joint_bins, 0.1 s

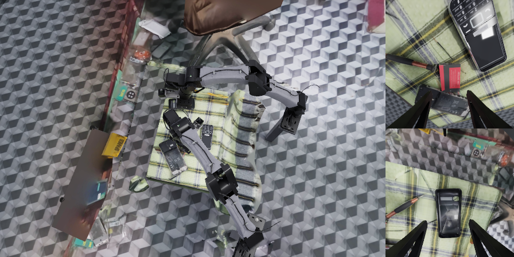R joints 19 142 130 -64 0 -6, 506 -132 48, 20 9 -98, 42 -91 0, 79. L joints -32 143 133 -79 4 74, 406 44 48, -3 -6 -100, -96 29 1, 65. Camera 249 327 1296, 12 -27 -95, -92 -40 0

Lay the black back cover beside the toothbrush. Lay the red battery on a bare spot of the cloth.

128 128 128 128 128 128 215 128 127 127 128 128 128 177
